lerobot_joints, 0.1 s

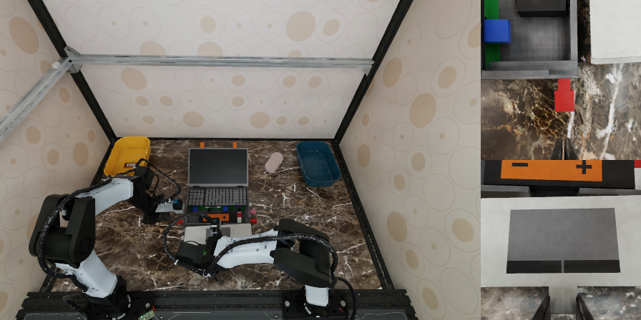R joints 76 107 64 -40 31 72, 166 8 43, 52 -2 -86, 3 -100 4, 21. L joints -7 98 57 -47 25 84, 280 201 47, -1 -42 -91, -100 1 1, 3. Camera -129 -50 875, 65 -2 -76, -1 -100 2
{"right_j1.pos": 76.4, "right_j2.pos": 106.9, "right_j3.pos": 63.8, "right_j4.pos": -40.1, "right_j5.pos": 30.9, "right_j6.pos": 71.8, "right_grip.pos": 23, "left_j1.pos": -6.9, "left_j2.pos": 98.0, "left_j3.pos": 56.9, "left_j4.pos": -46.7, "left_j5.pos": 24.5, "left_j6.pos": 83.6, "left_grip.pos": 3}

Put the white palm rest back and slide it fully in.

{"right_j1.pos": 76.3, "right_j2.pos": 107.4, "right_j3.pos": 64.7, "right_j4.pos": -40.8, "right_j5.pos": 33.8, "right_j6.pos": 72.4, "right_grip.pos": 8, "left_j1.pos": -6.9, "left_j2.pos": 98.0, "left_j3.pos": 56.9, "left_j4.pos": -46.7, "left_j5.pos": 24.5, "left_j6.pos": 83.6, "left_grip.pos": 3}
